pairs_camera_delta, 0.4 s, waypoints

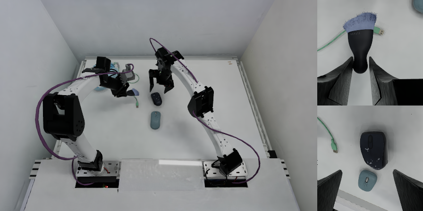R -5 -90 934, -37 41 83, 93 7 37, 87. L -185 -71 885, 58 14 80, 41 80 -44, 25. Camera 856, 0 -49 -87

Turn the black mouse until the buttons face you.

R: position x=-5 y=+17 z=-1 rotation rx=+11.3 ry=+8.2 rz=-16.9 grip=+1 | L: position x=-15 y=+55 z=-31 rotation rx=+5.0 ry=-5.5 rz=-20.8 grip=-25
